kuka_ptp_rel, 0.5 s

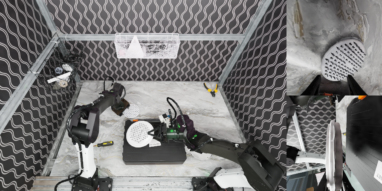R joints 39 78 31 26 -44 76, 208 9 165, 10 96 -26, -5 -26 -97, 21. L joints -14 115 84 -41 11 -62, 427 169 57, 26 -25 -93, 68 -64 36, 49. Camera -123 48 879, 64 0 -77, 0 -100 0

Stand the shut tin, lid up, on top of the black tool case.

R: PTP_REL {A1 1.06, A2 4.91, A3 -4.75, A4 10.01, A5 0.95, A6 0.52}
R: GRIP(10.4)
L: GRIP(47.8)
